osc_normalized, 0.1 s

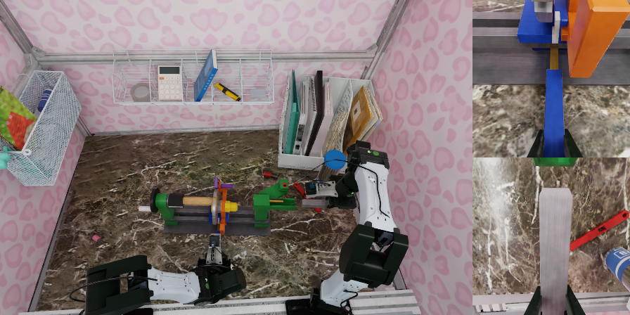R 285 -364 165, 1 20 -98, 100 -8 0, 20. L 196 5 22, 81 -8 -58, -9 -100 1, 16. Camera -88 -45 979, 57 -3 -82, -5 -100 0

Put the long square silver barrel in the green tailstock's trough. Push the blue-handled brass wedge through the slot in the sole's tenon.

[0.000, 0.000, 0.000, 0.000, 0.000, 0.000, 1.00, -0.002, -0.001, -0.013, -0.001, -0.028, 0.003, 1.00]
